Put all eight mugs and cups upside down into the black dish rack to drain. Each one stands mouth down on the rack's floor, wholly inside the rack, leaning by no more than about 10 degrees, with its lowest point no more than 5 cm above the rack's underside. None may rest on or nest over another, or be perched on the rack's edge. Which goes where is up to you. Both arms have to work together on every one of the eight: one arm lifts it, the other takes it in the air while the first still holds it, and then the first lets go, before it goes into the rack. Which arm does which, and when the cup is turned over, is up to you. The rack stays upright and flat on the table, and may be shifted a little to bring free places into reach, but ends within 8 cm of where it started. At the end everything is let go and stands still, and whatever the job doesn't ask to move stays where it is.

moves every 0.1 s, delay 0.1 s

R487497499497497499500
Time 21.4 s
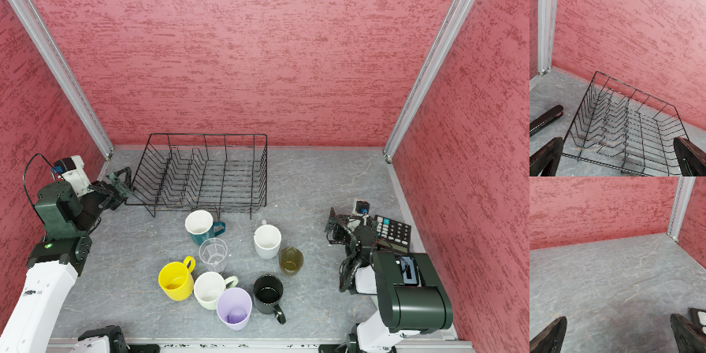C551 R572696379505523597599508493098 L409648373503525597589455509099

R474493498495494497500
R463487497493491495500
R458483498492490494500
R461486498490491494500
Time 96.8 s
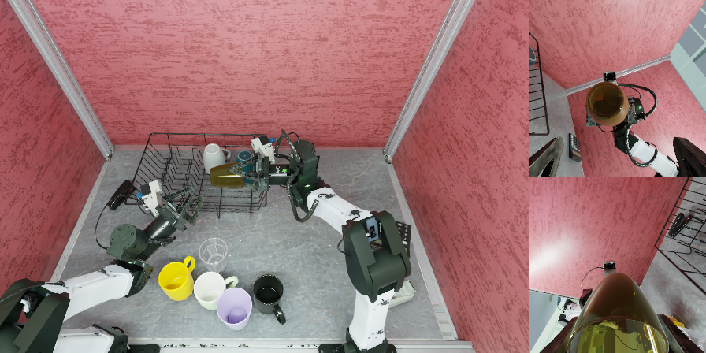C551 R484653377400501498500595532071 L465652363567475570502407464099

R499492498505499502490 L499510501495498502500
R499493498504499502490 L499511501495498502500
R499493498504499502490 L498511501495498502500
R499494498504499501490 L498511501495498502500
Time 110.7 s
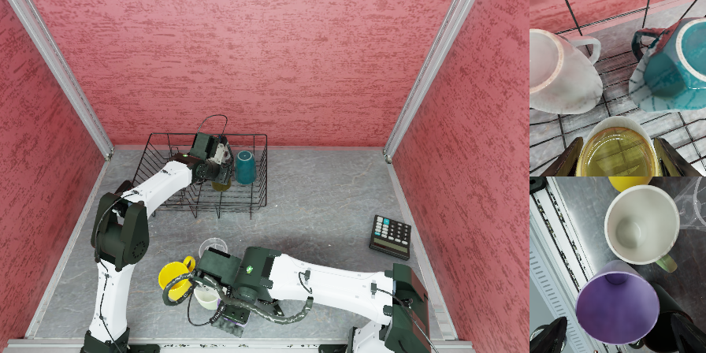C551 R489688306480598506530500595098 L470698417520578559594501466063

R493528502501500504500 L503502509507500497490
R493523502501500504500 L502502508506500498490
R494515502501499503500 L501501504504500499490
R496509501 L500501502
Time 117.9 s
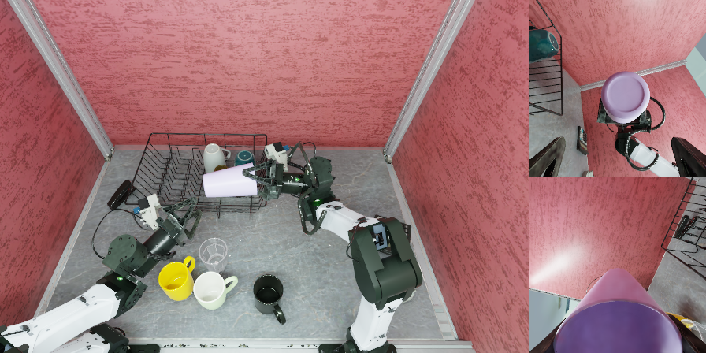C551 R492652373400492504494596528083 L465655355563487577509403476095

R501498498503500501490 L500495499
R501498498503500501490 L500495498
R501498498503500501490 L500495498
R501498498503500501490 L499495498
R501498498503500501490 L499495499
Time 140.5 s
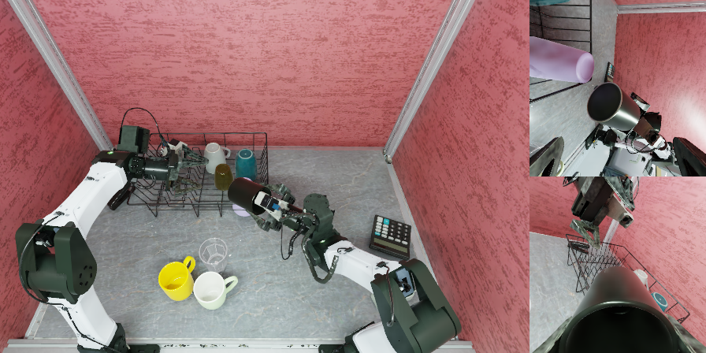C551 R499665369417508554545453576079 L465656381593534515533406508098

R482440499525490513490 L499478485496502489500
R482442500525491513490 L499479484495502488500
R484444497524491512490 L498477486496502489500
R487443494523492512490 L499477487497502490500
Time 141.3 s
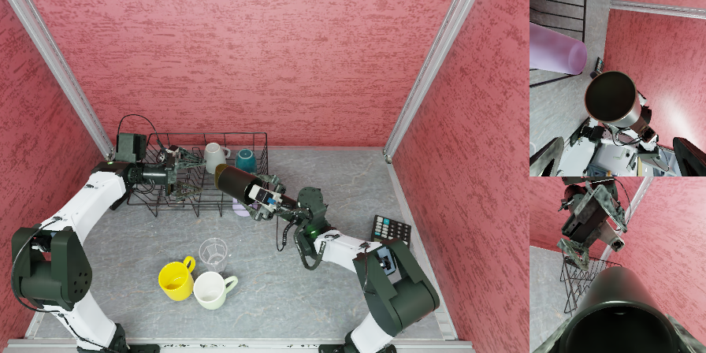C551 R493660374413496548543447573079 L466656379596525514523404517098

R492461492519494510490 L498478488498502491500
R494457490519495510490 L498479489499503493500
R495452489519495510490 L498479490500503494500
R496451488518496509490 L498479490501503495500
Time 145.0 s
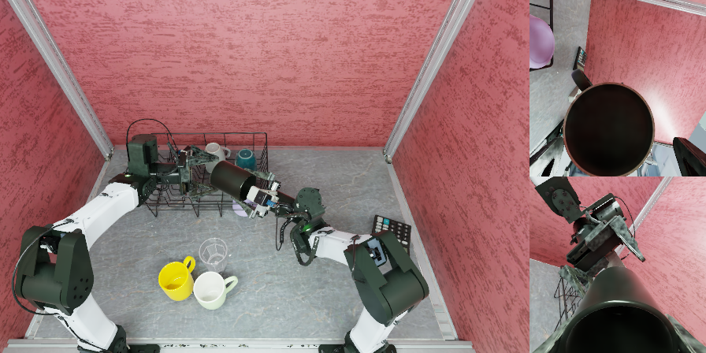C551 R489653372410484541542441569079 L476652378599513509511403521098

R502498501 L518516511497496501500
R501498500 L515517510497497501500
L513517508497497502500
L512517507497497502500
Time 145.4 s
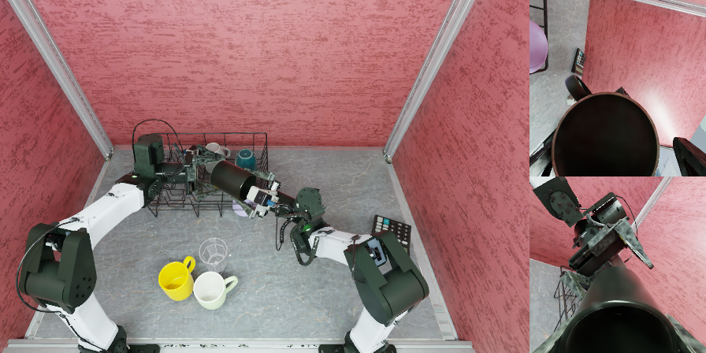C551 R489653372410484541542441569079 L480652379599513510510403521098

L513517506497497502500
L512516506496497501500
L511516505497497501500
L511517504497497501500
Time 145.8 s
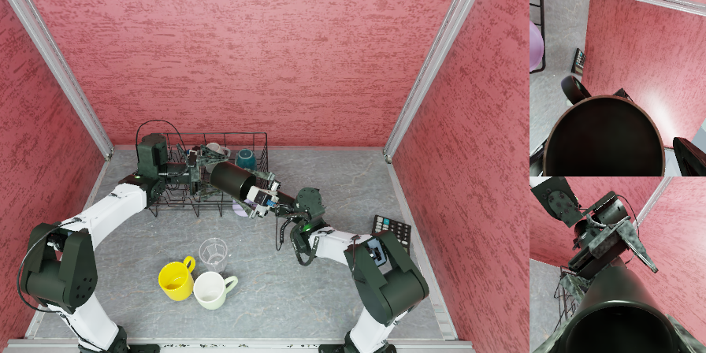C551 R489653372410484541542441569079 L482652378599513510511403521098

L509517504497497501500
L508516505497497501500
L506515506497497501460
L505514506497497502460
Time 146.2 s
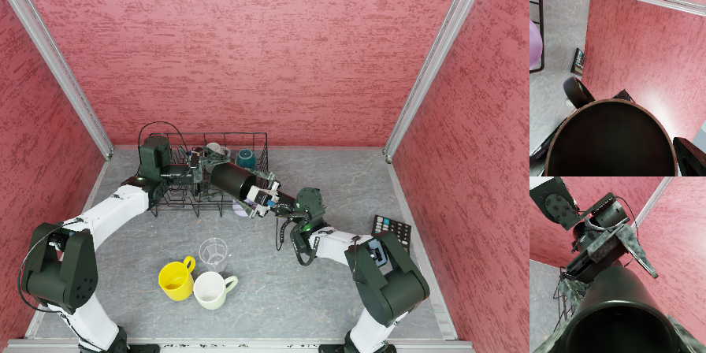C551 R489652372410483541542440568079 L483653378599513510511403522089

R500503501 L505513505498498501460
R500504501 L505513505498498501460
R500504501 L505513505498498501460
R500504500 L505513505498498501460
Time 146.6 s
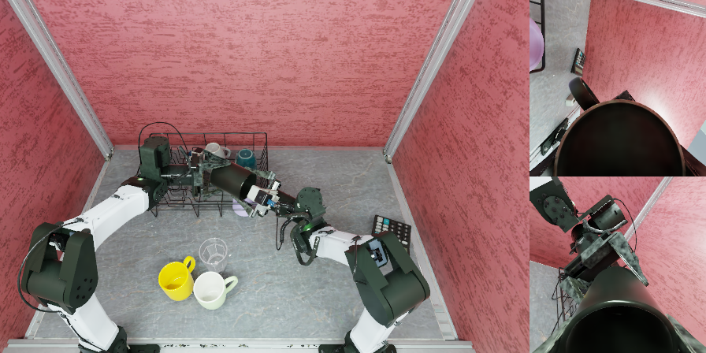C551 R489652372410483541542440568079 L483653378599513511510403522079

R499504500 L505513506498498501490
R499504500 L505513505498498501490
R500504501 L505513505498498501490
R500504501 L505513505498498501490
R500504501 L505513505498498501490
R499504500 L505513505498498501490
R500503500 L504512504498498501490
R500503500 L503510504
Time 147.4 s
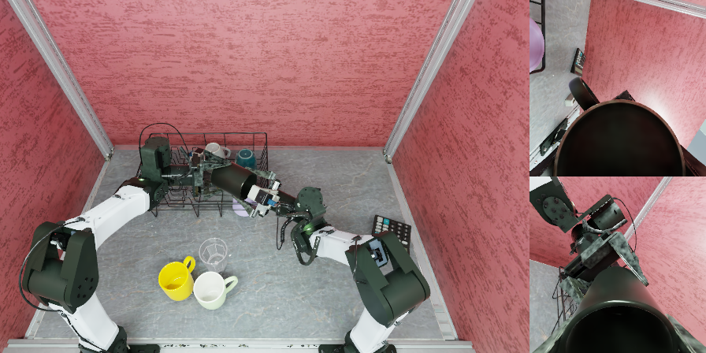C551 R490652373410483541542441569079 L484654378599513511510403523079

R499502500 L503509503
L503508503
L503508503
L502508503
L502508502
L502508502
L502508502
L502508502
L502508502
L502508502
R499500499500500501521 L502508502
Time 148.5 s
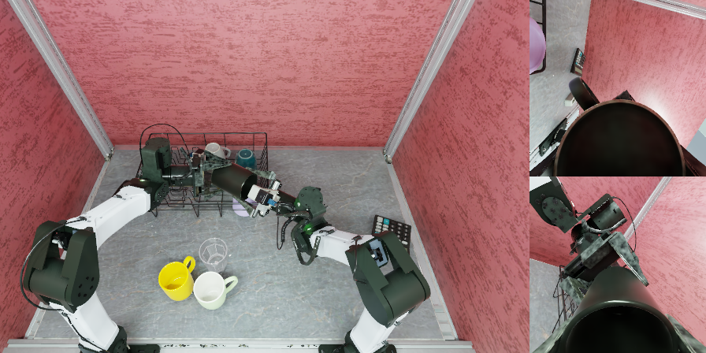C551 R490653373410484541542441569079 L484654379599512511510403523079

R499500499500500501521 L502508502
R499500500500500501519 L502507502
R499510502496500498500 L499496500
R500516505494501496500 L497482499505502498490
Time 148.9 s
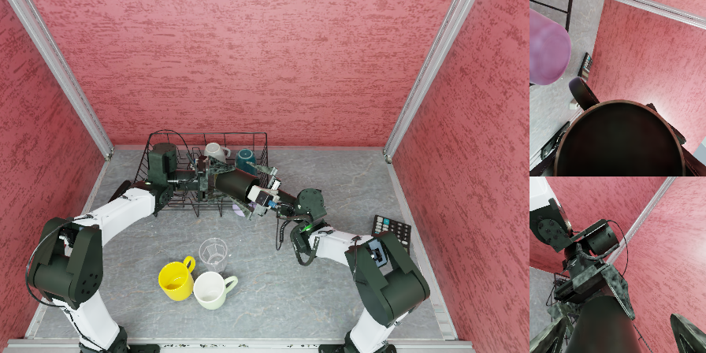C551 R489648371411477539544438565098 L485662380598517514513405530079

R500519506492501495500 L497477497507503497490
R507521501491500495500 L494477499507503497490
R515521495491500494500 L490477501507504497490
R525523488491500494500 L486476504507504497490
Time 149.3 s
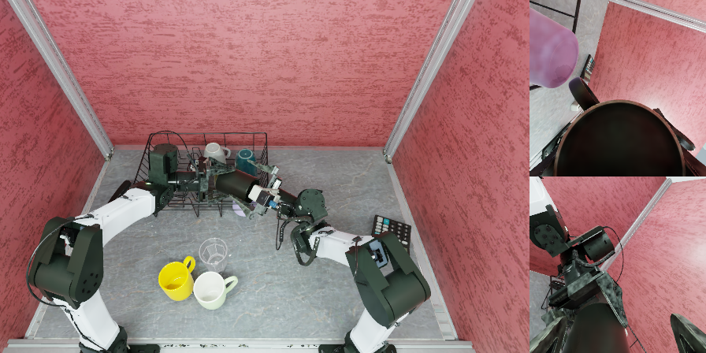C551 R490646371412475540546437563098 L485663380597519514514406530079

R532528482489499493500 L483474506508504497490
R527534483487497490500 L481465508512504498490
R518538484485495487500 L481459508515503499490
R503546488481493483500 L485450504521504502490
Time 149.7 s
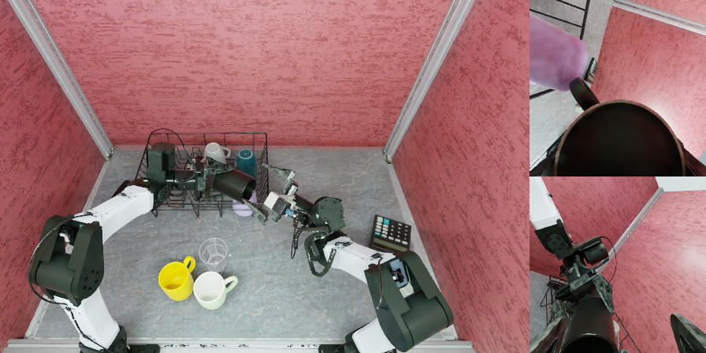C551 R500642364413473540548435560098 L482664383597521516516406529079

R493557492478493478500 L489444500525504505490
R486565496475493474500 L491439499529503507490
R483567497475493473500 L490436498531501509490
R481563495475492473500 L490435495532501509490
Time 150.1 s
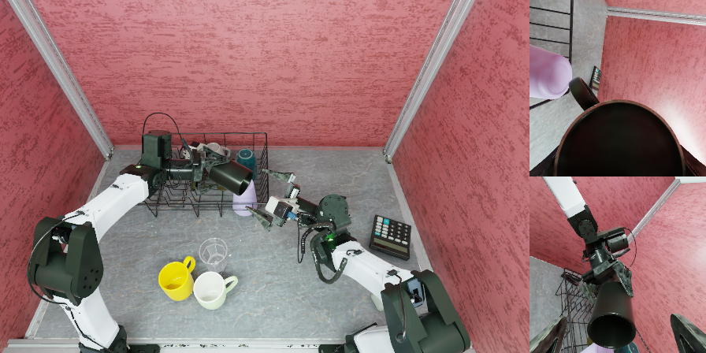C551 R499645361409486539538434565098 L480657386595527519524404513079

R482562492476492473500 L490432493533501510490
R484562490476492472500 L490427491534501510490
R485562487476492472500 L491423490535501509490
R487562486476493472500 L491422489536501509490
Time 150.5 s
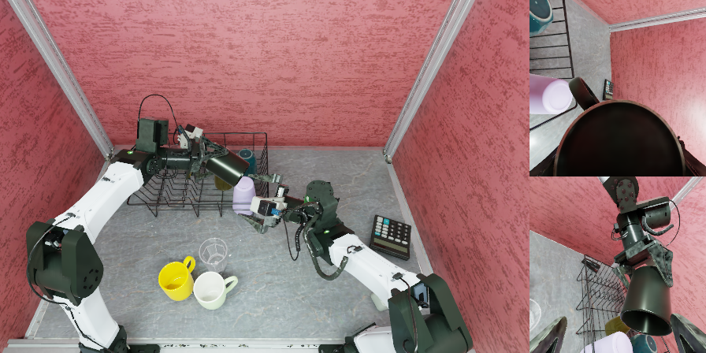C551 R493650360406506534522435572098 L478649389589536527539408493079

R488564485476494472500 L491423488535501509490
R490567486476494471500 L484434494531500511490
R490571485475494470500 L477443500528498513490
R493569485475494471500 L469460507522497514490
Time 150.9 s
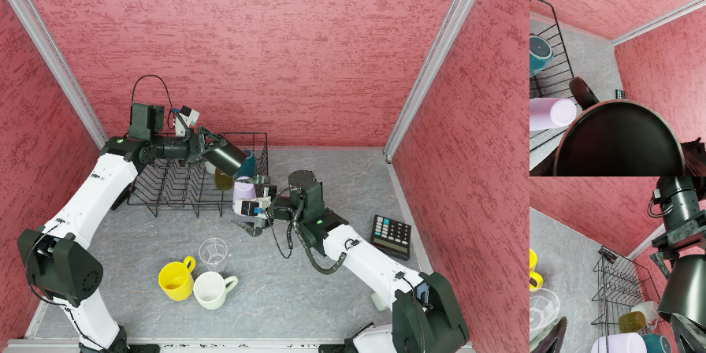C551 R486655358408525529507437578098 L477639390583541537552419473079

R496565483476494473500 L465478513516496515490
R500560482478495476500 L464492518511495514490
R501557481479495477500 L461502522507494514490
R501555480479494477500 L462502522507494513490
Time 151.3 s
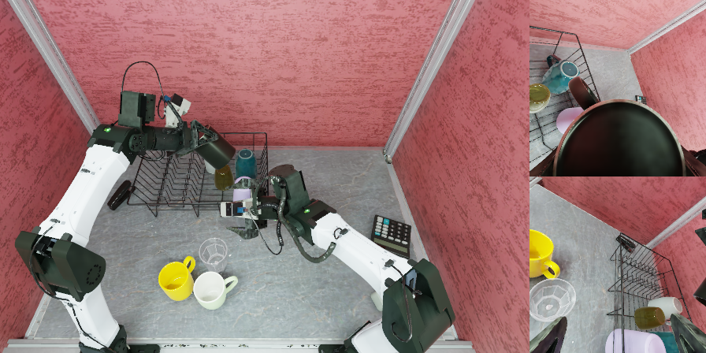C551 R482662357412542523495444583098 L469639394573551545567433468079

R500553481479494477500 L463495521508494513490
R501552480479494477500 L463490521510494513490
R502553478479494477500 L463487523510494513490
R504552477479494477500 L462489523510494512490
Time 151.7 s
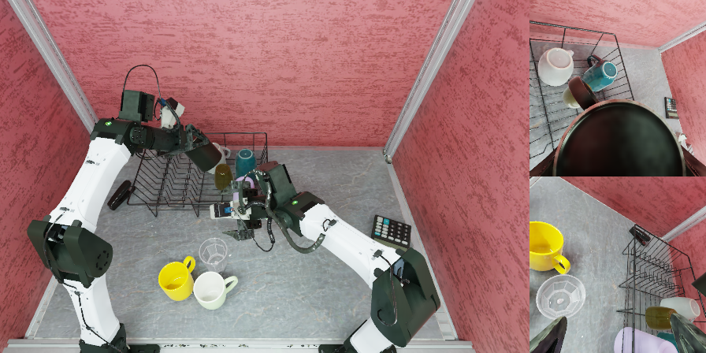C551 R477666357418554517485450585098 L458648402559564549580446475079

R504552476479494477500 L461492525509494512490
R505551476479495477500 L460494525509493513490
R506550475479495477500 L461493526509493513490
R507549475479494476500 L462491526509493513490
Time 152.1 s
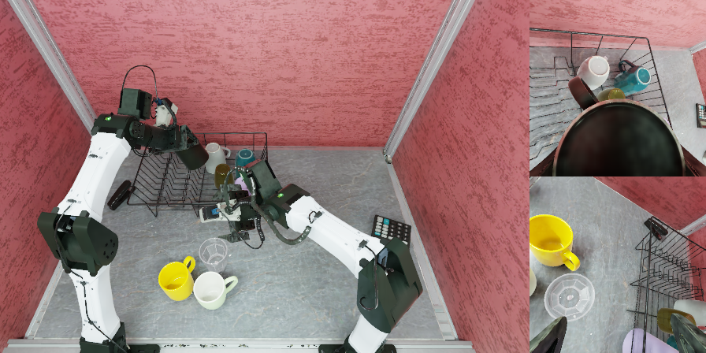C551 R473670355425565512477457587098 L448656409544573552589460480079

R508548475479494476500 L461490527509493513490
R508548474479494476500 L460489527510492513490
R510549471479494476500 L459491527509492514490
R511548471478494476500 L458492527509491514490
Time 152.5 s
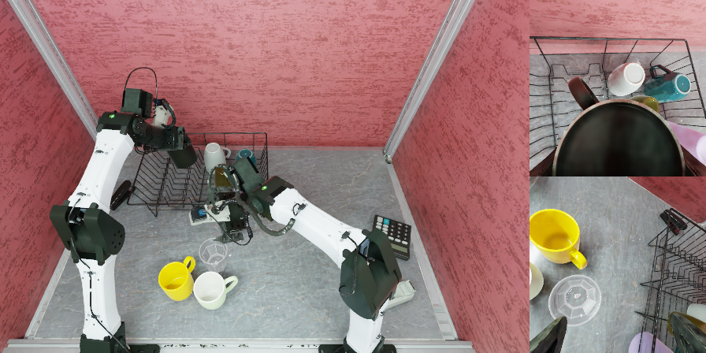C551 R469674354433574506469465589098 L439663417528579555596476486079

R512547471478494475500 L458491529509491514490
R513545472479495476500 L462492524509492512490
R515544471479495476500 L466491521509493510490
R517542470480495477500 L471488517509494508490
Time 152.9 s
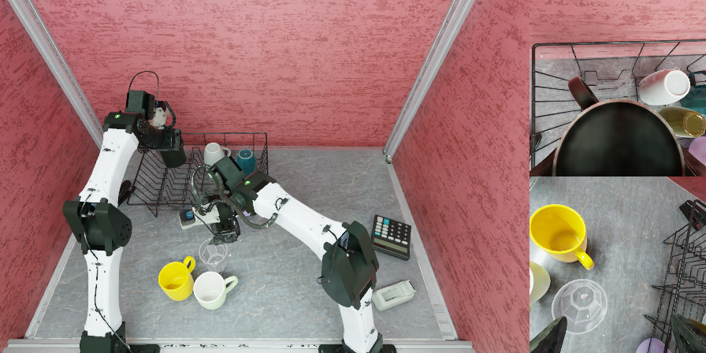C551 R465679353442581500463474589098 L429671424511582556599491492079

R518539472480496479500 L475485518510495506490
R521537472481496481500 L479485517510496504490
R522536473482497482500 L482486515510497502490
R521534474482497483500 L484485513510498500490
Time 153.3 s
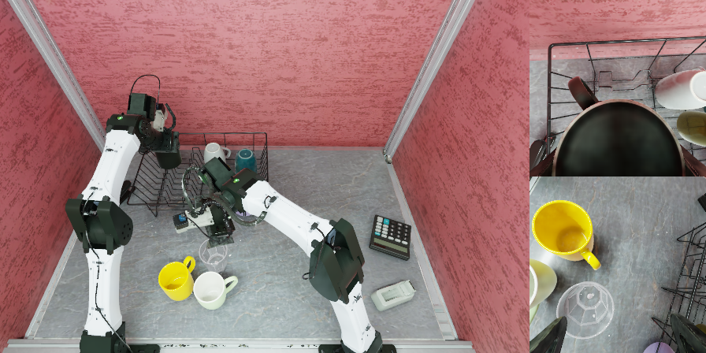C551 R464682351448585496460480590098 L425675426503583556600499495079

R519533475483497483500 L485482512510498499490
R518533475483497484500 L486472512512498499490
R519533475482496484500 L487466514514498499490
R520533475482496484500 L488467513514498499490
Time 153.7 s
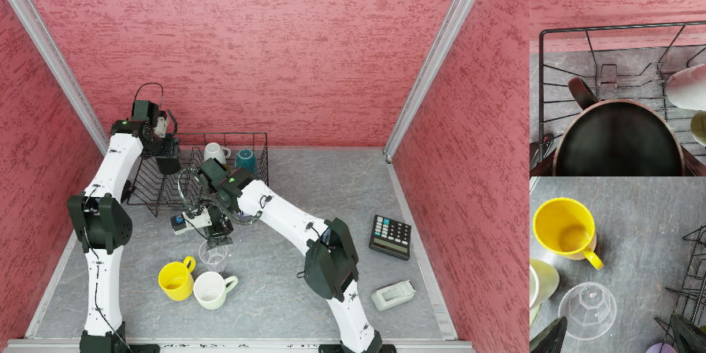C551 R463683351451587494459483589098 L424682427501585553600501495079

R520532476483497484500 L488465511513498499490
R522531475483497485500 L489461508512498498490
R522529475484497486500 L490454509513498497490
R522528476484497487500 L490454509513498497490
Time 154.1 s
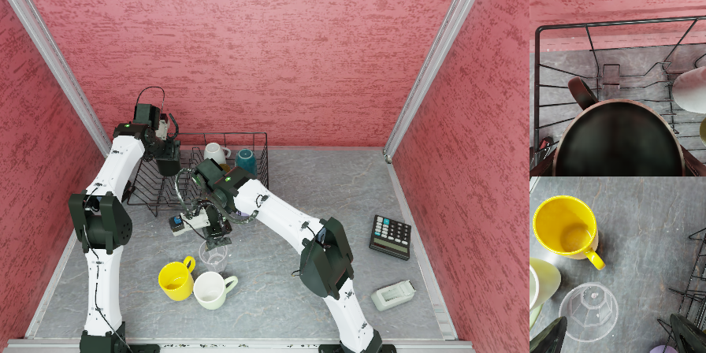C551 R463684351454588493458485589098 L423685427500585553600503496079

R521528477484498487500 L490454509513498497490
R521528477484498487500 L491454509513498497490
R521528477484498487500 L490454509513498497490
R521528477484497487500 L490453509513498497490
R521528477484497487500 L490454509513498497490
R520525478485498488500 L490454509513498497490
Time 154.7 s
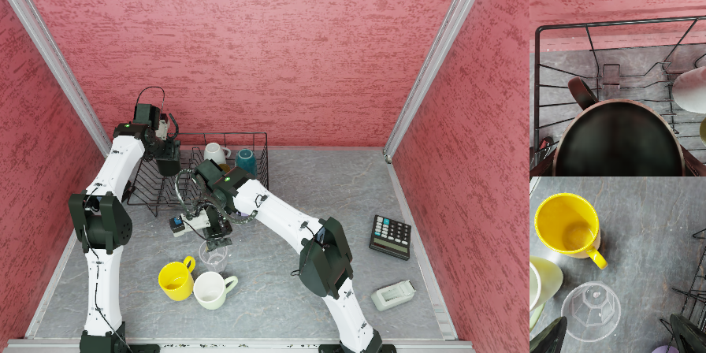C551 R463685350455589491457488589098 L423685427500585553600503496079

R519519478486498490500 L490454509513498497490
R519517479487498491500 L491454509513498497490
R518517479487498491500 L491454509513498497490
R518517479487498491500 L492455508513498497490
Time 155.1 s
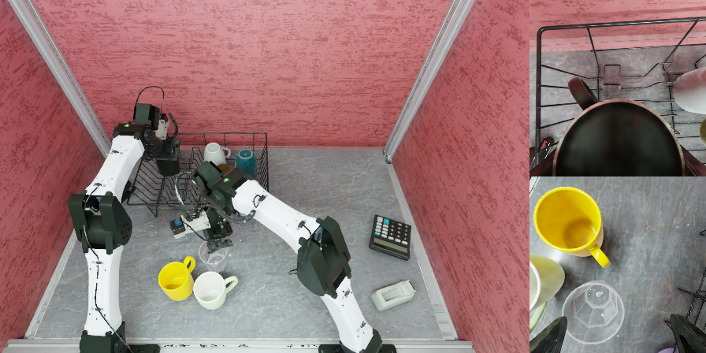C551 R463687350457590490457489590098 L423685428500584554600503496079

R518516479487498491500 L494457507512499498490
R518517479487498491500 L495457507512499498490
R519517479487498491500 L496458506511499498490
R518517479487498491500 L496458506511499498490
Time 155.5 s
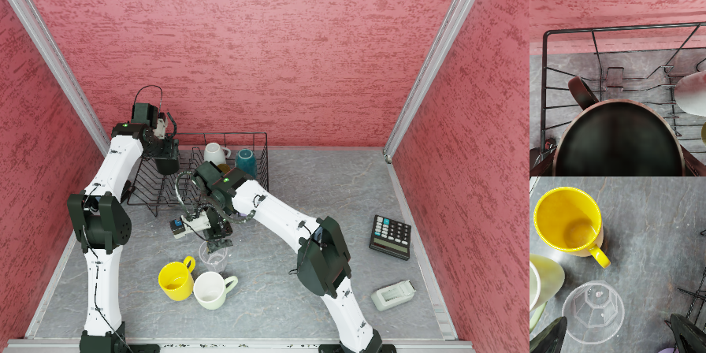C551 R463687350457590490457489590098 L422684428500584555600503497079

R518517479487498491500 L495458506512499498490
R518517479487498491500 L495459505511499498490
R518517479487498491500 L496460505511499498490
R519517479487498491500 L496460505511499498490
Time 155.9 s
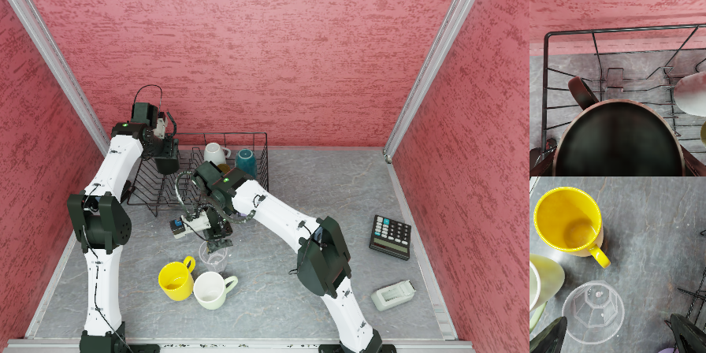C551 R463687350457590490457489590098 L422684428500584555600503497079

R518516480488498491500 L496460505511499498490
R516515482489499491500 L496460505511499498490
R515514484490499492500 L495460505511499498490
R514514485490500492500 L496461505511499498490
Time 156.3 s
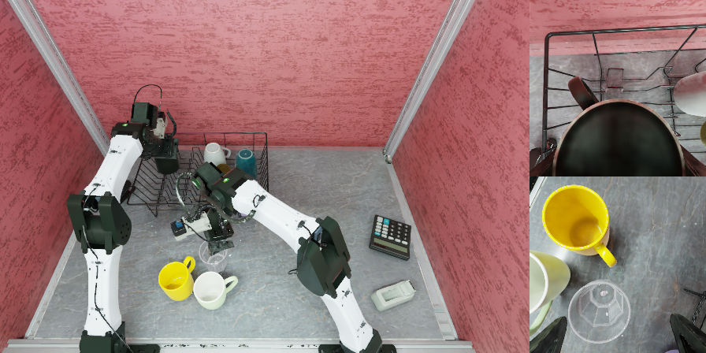C551 R464688348459590487456492589098 L422683428500583555600503497079

R514512486491500493500 L497467505509500498490
R514512486491500493500 L498477504506500498490
R513512486491499493500 L499485502504500498490
R513512486491500493500 L499488502503500498490
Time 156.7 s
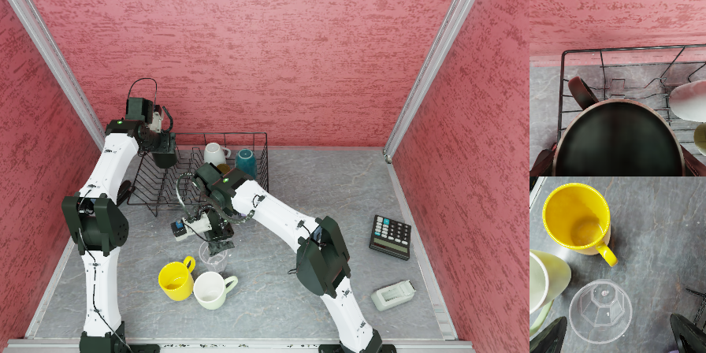C551 R465688348459590487456493589098 L421677429500580561600503497079

R513512486491500493500 L499489501503500498490
R513511486491500493500 L499489501503500498490
R513511486491500493500 L499489501503500498490
R513511486491499493500 L499492504504499498490
R513511486491499494500 L498496506506498498490
R513511486491500494500 L498500506506497499490
